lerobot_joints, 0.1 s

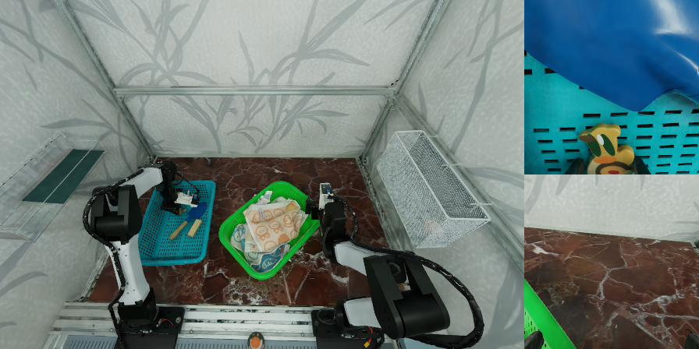R joints 9 83 23 42 12 -3, 391 -274 138, 96 -4 -29, -1 -99 11, 92. L joints 4 124 93 -59 -1 93, 403 335 17, -3 1 -100, -100 -2 3, 32. Camera -68 -66 820, 64 3 -77, 2 -100 -2
{"right_j1.pos": 9.3, "right_j2.pos": 82.6, "right_j3.pos": 23.4, "right_j4.pos": 42.5, "right_j5.pos": 12.2, "right_j6.pos": -3.4, "right_grip.pos": 100, "left_j1.pos": 4.1, "left_j2.pos": 124.1, "left_j3.pos": 93.5, "left_j4.pos": -59.3, "left_j5.pos": -0.6, "left_j6.pos": 93.1, "left_grip.pos": 35}

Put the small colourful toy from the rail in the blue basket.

{"right_j1.pos": 9.3, "right_j2.pos": 82.6, "right_j3.pos": 23.4, "right_j4.pos": 42.5, "right_j5.pos": 12.2, "right_j6.pos": -3.4, "right_grip.pos": 100, "left_j1.pos": 4.1, "left_j2.pos": 124.5, "left_j3.pos": 94.9, "left_j4.pos": -59.5, "left_j5.pos": 0.0, "left_j6.pos": 93.6, "left_grip.pos": 51}
